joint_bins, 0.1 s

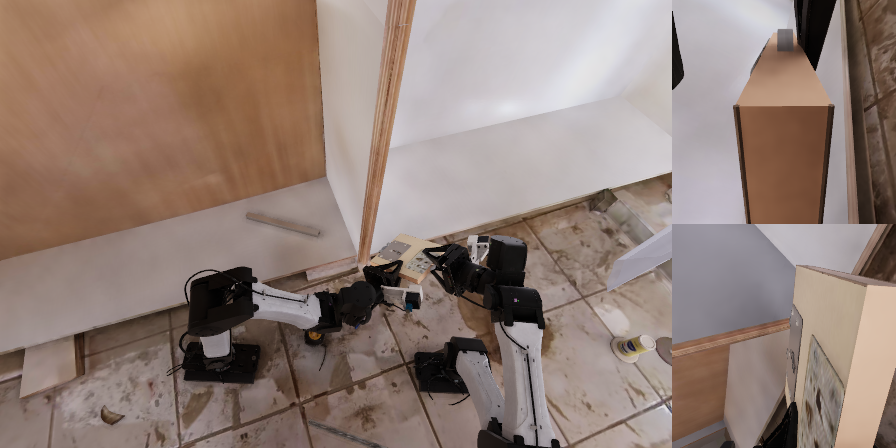R joints -3 39 51 -57 -38 58, 193 -215 266, 59 59 -55, -38 -40 -84, 55. L joints -78 101 52 41 -35 56, 198 -147 218, 74 -67 -11, -39 -30 -87, 15. Camera -184 4 992, 54 1 -84, 4 -100 1

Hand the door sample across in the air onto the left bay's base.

120 129 133 119 123 120 161 127 126 126 126 128 127 0
